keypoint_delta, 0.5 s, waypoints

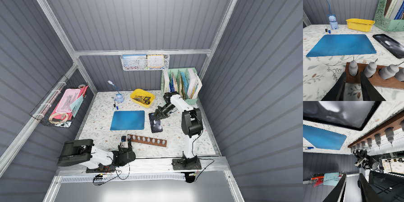R 21 729 421, -70 63 -35, 44 -2 -90, 27. L -194 848 302, 6 34 94, 100 -2 -6, 33. Camera 892, -1 77 63, 100 1 0

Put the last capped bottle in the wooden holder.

R500500500498500504502500496 L482478478523484495533485506
